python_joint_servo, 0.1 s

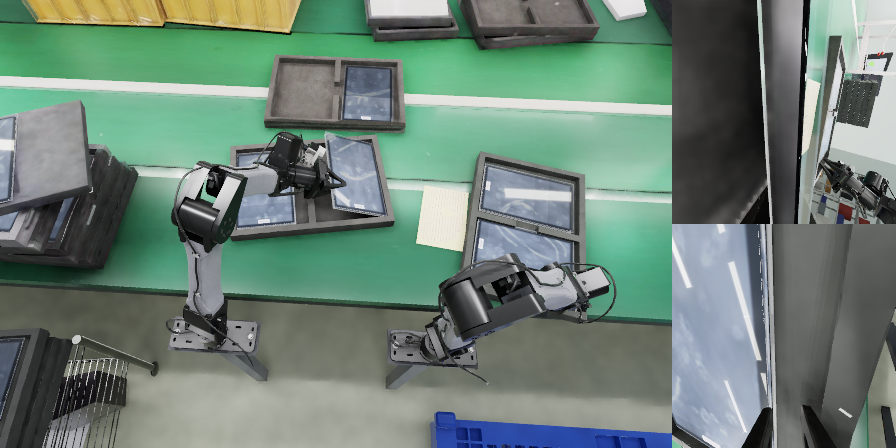R joints -70 79 41 -36 -20 34, 147 -480 40, 41 -10 -91, -89 19 -42, 21. L joints -20 116 68 5 51 -53, 402 -20 76, 16 -88 -45, 7 -45 89, 9. Camera -195 -30 963, 47 2 -88, 6 -100 1
right.servo_j([-1.223, 1.381, 0.710, -0.637, -0.343, 0.600])
right.gripper.move(0.021)
left.servo_j([-0.344, 2.030, 1.183, 0.086, 0.886, -0.919])
left.gripper.move(0.009)

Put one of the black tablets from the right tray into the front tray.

right.servo_j([-1.099, 1.488, 0.823, -0.773, -0.150, 0.720])
right.gripper.move(0.012)
left.gripper.move(0.000)
